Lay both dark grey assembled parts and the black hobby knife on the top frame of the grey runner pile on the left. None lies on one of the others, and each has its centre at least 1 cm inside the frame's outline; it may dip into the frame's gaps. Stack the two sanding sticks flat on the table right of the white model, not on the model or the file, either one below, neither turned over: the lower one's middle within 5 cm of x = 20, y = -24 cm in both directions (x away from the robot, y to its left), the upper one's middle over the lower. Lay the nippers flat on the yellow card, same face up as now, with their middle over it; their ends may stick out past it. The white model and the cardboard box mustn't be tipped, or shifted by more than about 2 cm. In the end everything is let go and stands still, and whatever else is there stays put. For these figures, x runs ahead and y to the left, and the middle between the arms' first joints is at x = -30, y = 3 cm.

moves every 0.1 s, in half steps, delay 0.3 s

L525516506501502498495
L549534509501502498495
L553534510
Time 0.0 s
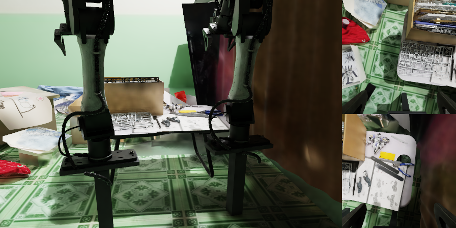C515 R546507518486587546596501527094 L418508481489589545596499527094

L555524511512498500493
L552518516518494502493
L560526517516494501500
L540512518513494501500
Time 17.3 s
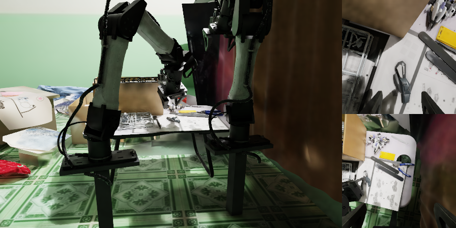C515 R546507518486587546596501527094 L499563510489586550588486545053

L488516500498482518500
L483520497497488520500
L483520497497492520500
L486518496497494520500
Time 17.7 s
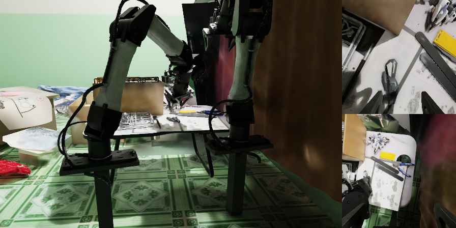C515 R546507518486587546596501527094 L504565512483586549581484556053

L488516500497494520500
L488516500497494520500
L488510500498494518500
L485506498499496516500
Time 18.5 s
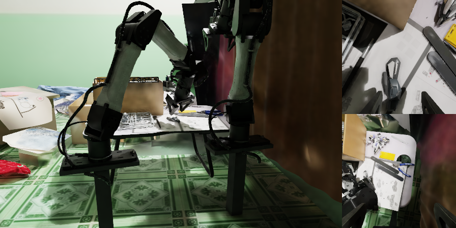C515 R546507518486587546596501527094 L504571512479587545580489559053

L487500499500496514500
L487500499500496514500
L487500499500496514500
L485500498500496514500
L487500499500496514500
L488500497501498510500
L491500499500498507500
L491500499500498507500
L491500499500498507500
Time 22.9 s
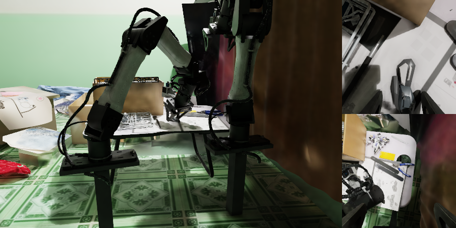C515 R546507518486587546596501527094 L500578510467586539578501563053

L500500500500500500500
L500500500
hold
hold
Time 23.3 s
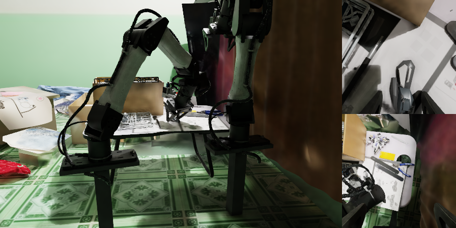C515 R546507518486587546596501527094 L500578511466585540577502563053

L499500497498500499484
L499500497497500498484
L499500497497500498466
L498500496497500498474
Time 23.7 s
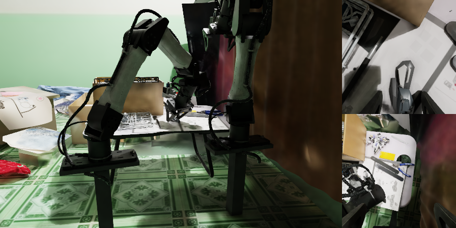C515 R546507518486587546596501527094 L500578511466585540577502563050

L499500497497500498482
L499500497497500498482
L499500497497500498482
L499480497
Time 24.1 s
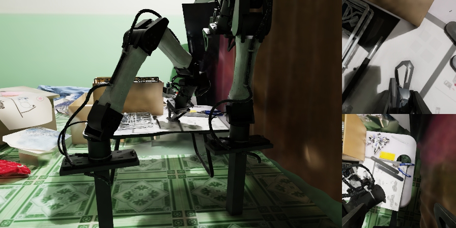C515 R546507518486587546596501527094 L500578511466585540577502563031

L499460497
L492422495
L484392492
L455400486499508497490
L428414483503516495490
L407442479502522497490
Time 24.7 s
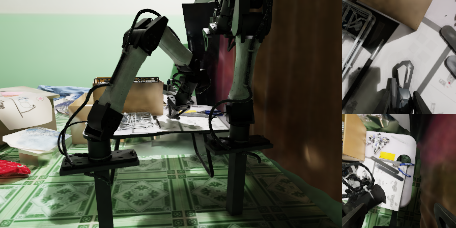C515 R546507518486587546596501527094 L500573511464585538577504563031

L406470484504524498490
L423484494506528494490
L432486500510530492490
L434482504513532491490
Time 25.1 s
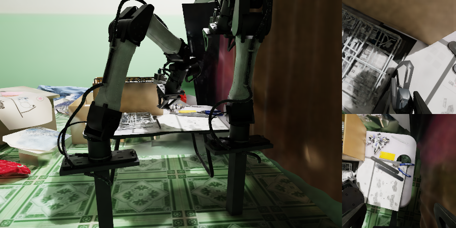C515 R546507518486587546596501527094 L488563507464585539580506560031

L434478508514532490490
L435478509516532489490
L435480509516534489490
L436482507515536491490
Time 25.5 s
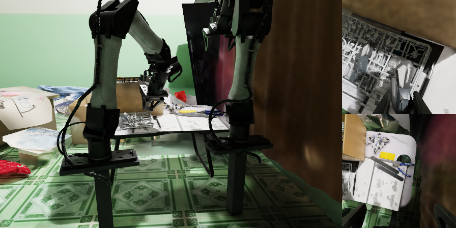C515 R546507518486587546596501527094 L471564502467585541586509551031

L440480509517536492490
L440480512519536493490
L440480509519538493490
L439478511520538494490
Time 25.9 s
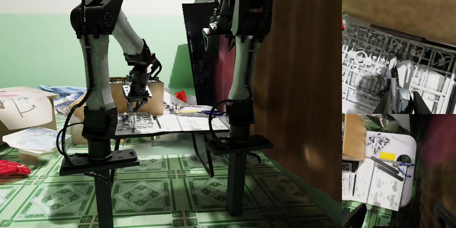C515 R546507518486587546596501527094 L458564500471586543590508543031

L439476511520540494490
L440476512522542495490
L442476513522542495490
L472476518524536496490
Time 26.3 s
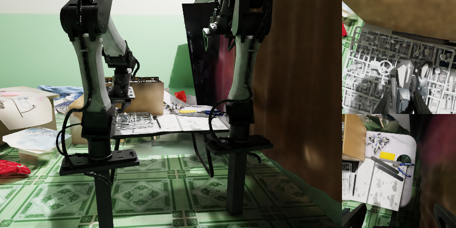C515 R546507518486587546596501527094 L441564497477586546594507534031

L483484520521536497490
L486490519519534496490
L476494516518530494490
L474498515517526496490
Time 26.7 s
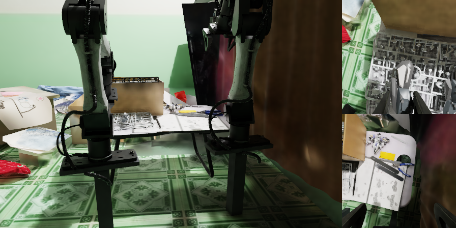C515 R546507518486587546596501527094 L431565495482586547596506526031

L494498517517524496490
L507506519512522496490
L513510520510518495490
L512512519509514494490
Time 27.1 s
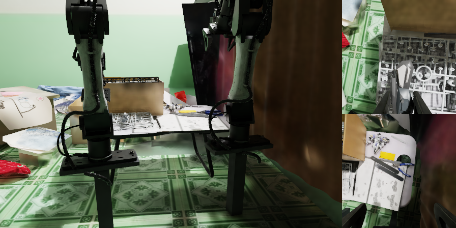C515 R546507518486587546596501527094 L425566494488587548598504518031

L507508519510510495490
L507506519510508495490
L504504519510508495490
L504506519511508493490
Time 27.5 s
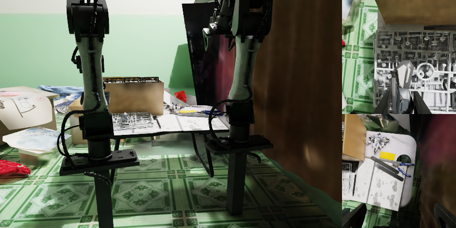C515 R546507518486587546596501527094 L426569493491589546599503514031

L506498520513508494490
L505492522515508495490
L508490521517508496490
L508490521517508496490
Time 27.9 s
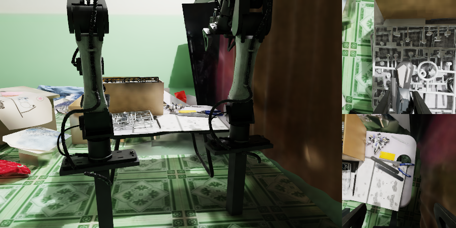C515 R546507518486587546596501527094 L426572493492590543599502514031

L508490521517508496490
L508490521517508496490
L508490521517508496490
L506490518514506497490
L502490515511504497490
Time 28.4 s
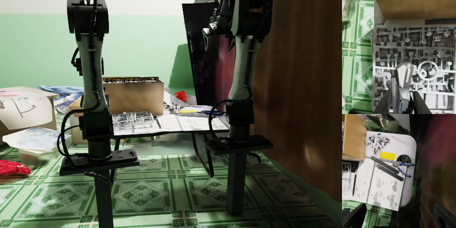C515 R546507518486587546596501527094 L426572493493590544599502513031

L500490512510502499490
L499492509507502500490
L499492509506502501490
L499492506
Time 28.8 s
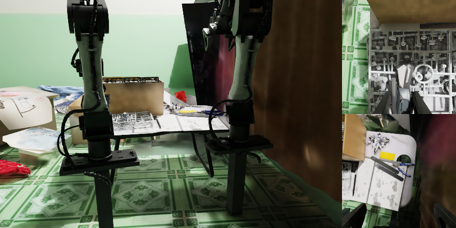C515 R546507518486587546596501527094 L427572494495588546599500511031

L499492506
L499492506
L499492506
L499492506
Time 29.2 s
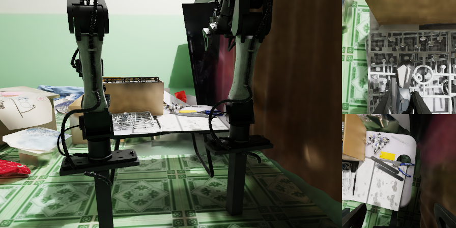C515 R546507518486587546596501527094 L427572495495588547599500510031

L499492506
L500494504
L501494503
L499494502
L499494502
L499494502
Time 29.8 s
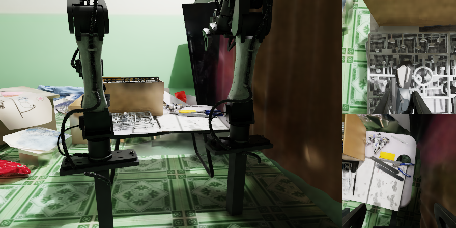C515 R546507518486587546596501527094 L427571495495588548599500510031

L499494502
L499494502
L499494502503500499514
L499494502503500499513
L499496502502500501511
L502496501
L502496501
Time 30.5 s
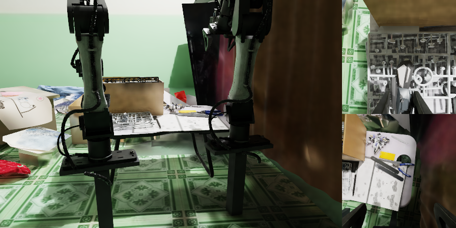C515 R546507518486587546596501527094 L427571495496587548599499510043

L502496501
L502474501
L502454501
L526434504503498499500
L551422509
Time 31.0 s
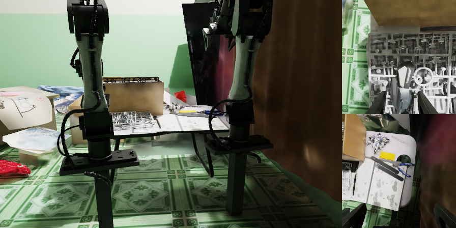C515 R546507518486587546596501527094 L427571495496587549599499510043

L576446507500498496495
L583476503498492496495
L576502496494486494500
L572510498495484497500
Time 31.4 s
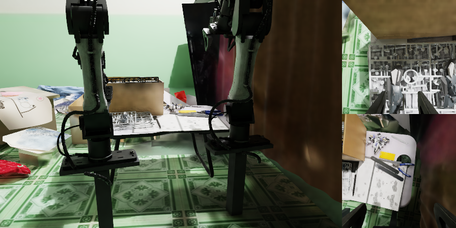C515 R546507518486587546596501527094 L432562498497584554600499507042

L569512499497482498500
L567514502498482499500
L567514506501480498492
L565516513503480499492
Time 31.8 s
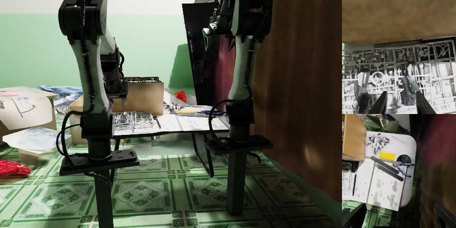C515 R546507518486587546596501527094 L448560500502584555600495504039

L565520517503480499500
L565518520504480500500
L567510525507480500500
L571502530510480499500
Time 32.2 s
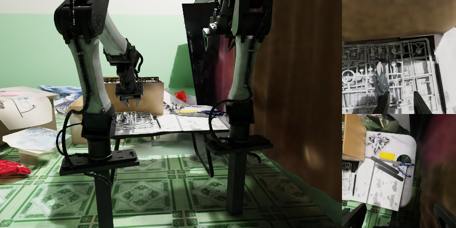C515 R546507518486587546596501527094 L462561500504583555600493504032

L568498535513480499492
L559496537514482500492
L547500534512482500495
L536500532512482500500
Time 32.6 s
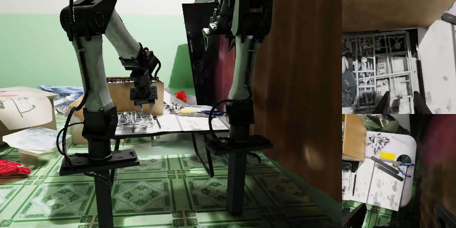C515 R546507518486587546596501527094 L475565499504584555600492506030

L526496530511484502500
L515502526507486504500
L507506523503488507500
L503512521500490507500
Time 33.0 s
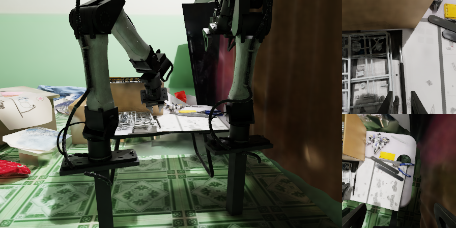C515 R546507518486587546596501527094 L484567501503582557599490508024

L501514517499490509500
L502514515499492509500
L501514513499492509500
L501514513498492511500
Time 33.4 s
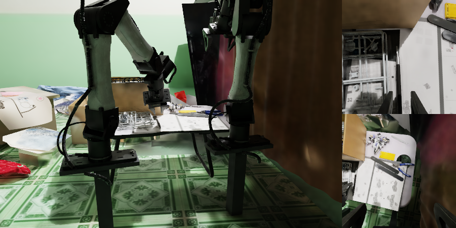C515 R546507518486587546596501527094 L485568502502583556599491510024

L500508512501492510500
L499502513502492508500
L495500511502492508500
L495500511502492508500
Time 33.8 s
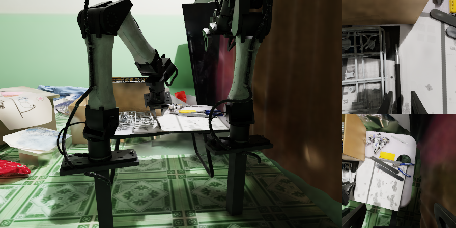C515 R546507518486587546596501527094 L486571502501584554599493510024

L495500511502492508500
L495500511502492508500
L495500511502492508500
L495500511502492508500
L496502507500494507500
L493504500499496506500
L493506496
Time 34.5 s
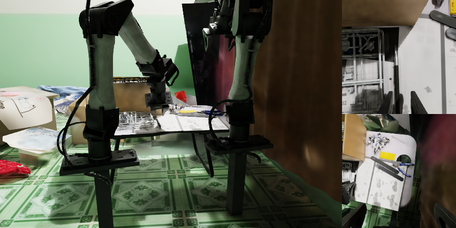C515 R546507518486587546596501527094 L487571503499583555599493511024

L493506496
L494506494
L494506494
L494506494
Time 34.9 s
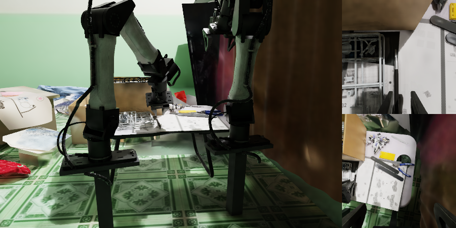C515 R546507518486587546596501527094 L487570505497583556599494513024

L494506494
L494506494
L496506495
L498504496
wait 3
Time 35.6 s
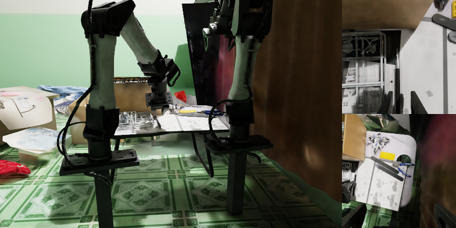C515 R546507518486587546596501527094 L486571504496583555599496513024

L501506498
L502512497497500501500
L503514495496500502500
L503518495496500502500
L500518496496500502500
L499512497
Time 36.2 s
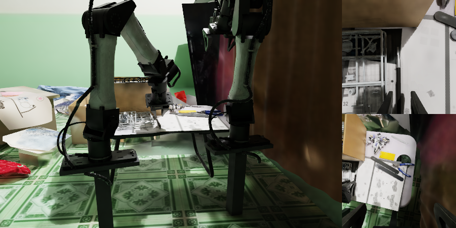C515 R546507518486587546596501527094 L486572504495584554599497514024

L499512497496500502500
L499514497
L499514497
L498514496496500502500
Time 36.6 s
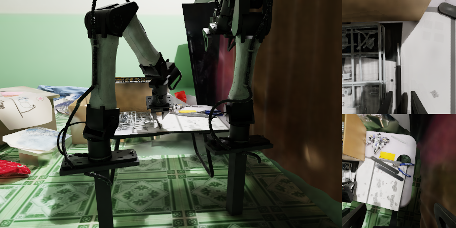C515 R546507518486587546596501527094 L486574503494585552599498514024

L499516494496500502500
L499514494
L499516494496500502500
L499516494496500502500
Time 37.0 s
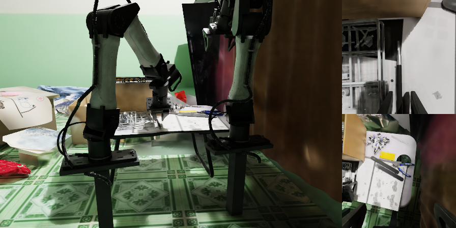C515 R546507518486587546596501527094 L486576503493586551599500514024

L498516496
L496516495495500504500
L497520493493500503500
L500500500500500500500
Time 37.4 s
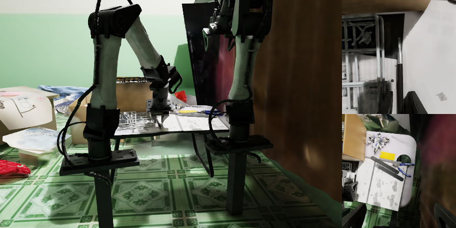C515 R546507518486587546596501527094 L486578502492587549599501514024

L500500500
hold
hold
L495502497500500500486
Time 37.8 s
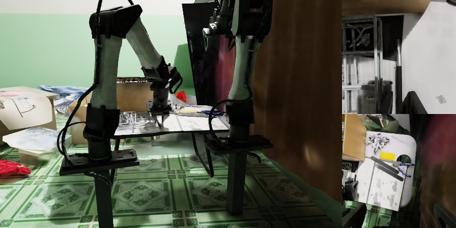C515 R546507518486587546596501527094 L486578503492586550599501514024

L490502496500500500486
L490502496500500500482
L493504496500500500488
L493502496500502500493
L493502496500502500493
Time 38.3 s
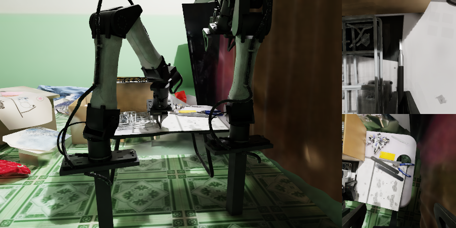C515 R546507518486587546596501527094 L486578503492586550599501514007

L493504496500502500493
L493480496
L493458496
L483418494
L473380497
L446392497507502497493
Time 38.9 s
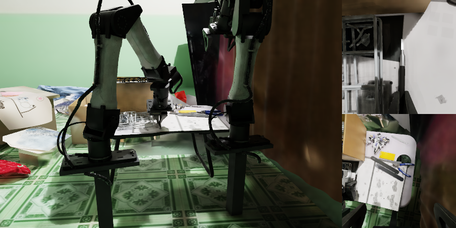C515 R546507518486587546596501527094 L486578503492587549599502514007

L421430491507504497493
L404476476502506501493
L434506470496510502493
L443508474499514502493
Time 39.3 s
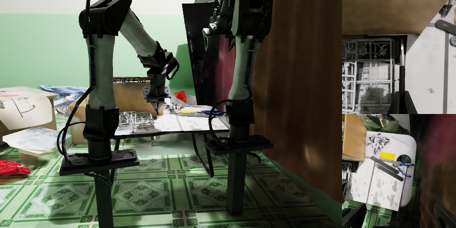C515 R546507518486587546596501527094 L481563505492584553599500516007

L444500484504514498493
L424496486508512495493
L447488498513512494493
L456486503516516493493
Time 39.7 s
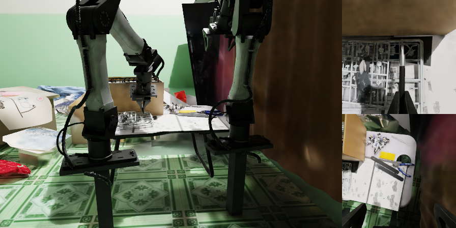C515 R546507518486587546596501527094 L468563501488585551599504517007

L453488504516518493493
L435490502516516493493
L453486504518514494493
L468494506515518495493
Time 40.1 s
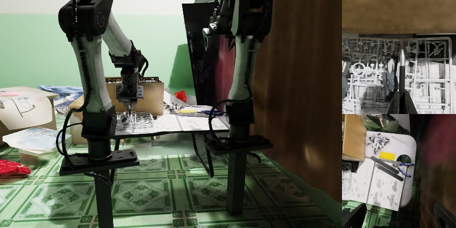C515 R546507518486587546596501527094 L454564498488585551599504517007

L475502506513518494493
L470506503511516493493
L472506504510514495493
L490498508512516496493
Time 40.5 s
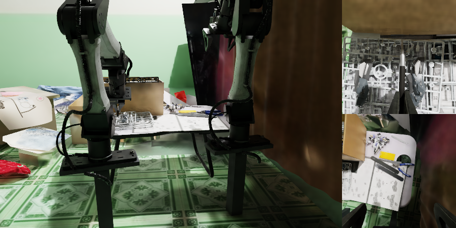C515 R546507518486587546596501527094 L444565497488585552599504516007

L504502509510516495493
L510510506506514494493
L511516505501510494493
L511522502500510493493
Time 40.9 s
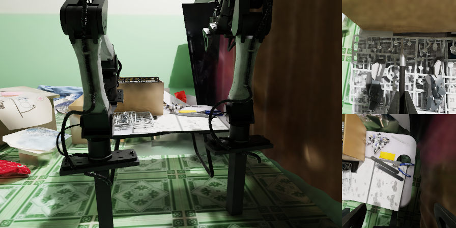C515 R546507518486587546596501527094 L438566496489585551599503515007

L510524504500508493493
L508520503501508494493
L508520503501508494493
L508514505503508495493
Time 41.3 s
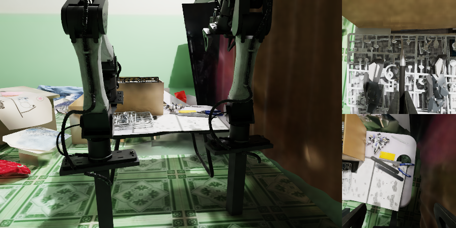C515 R546507518486587546596501527094 L439569496491587549599503513007

L508510505504508493493
L508504505506506494493
L508502505506506494493
L510502506506506494493
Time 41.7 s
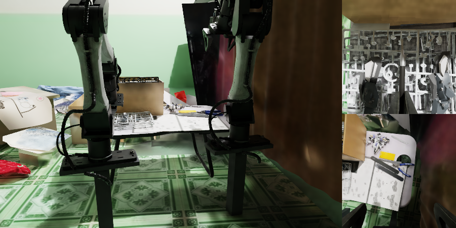C515 R546507518486587546596501527094 L438571496491588547599503513007

L508502505506506494493
L508502505506506494493
L510502506506506494493
L510502506507506493493
L508502505507506493493
L508502505506506494493
L510502506506506494493
L510502506506506494493
L508502505506506494493
L510502506506506494493
L508502505506506494493
L508502505506506494493
L510502506506506494493
L510502506506506494493
L508502505506506494493
L508502505506506494493
L510502506506506494493
L510502506506506494493
L510502506506506494493
L508502505506506494493
R500516507499488497500 L508502505506506494514
R499530516499476494500 L508502505506506494512
R498550525499460490491 L507480504506506494510
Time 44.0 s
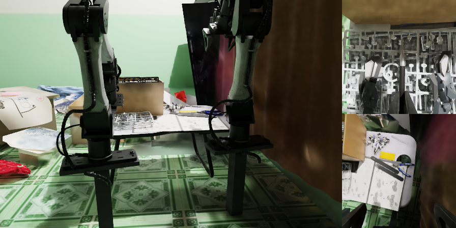C515 R546507518486587546596501527094 L439571496491588547599503513007

R497560536502450489491 L507458504505506496500
R495562542504446490490 L505428496505504496509
R493558545505444492495 L506402490505500496509
R493538538506454494500 L506414487505500496505
